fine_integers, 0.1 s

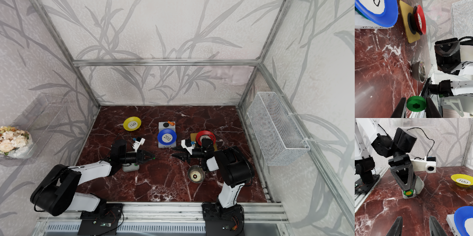R 262 -60 148, 5 100 -2, 100 -5 -4, 35. L 247 64 116, 19 -93 -33, -17 -36 92, 23. Camera -107 -85 905, 63 1 -78, 1 -100 -1
26187,-5973,14828,-12801,-11729,-12030,3530,24672,6375,11605,19161,-388,2944,2285

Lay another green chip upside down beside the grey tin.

25840,-5679,15403,-12439,-11865,-12014,3608,25459,3743,14370,17299,-334,1639,1882
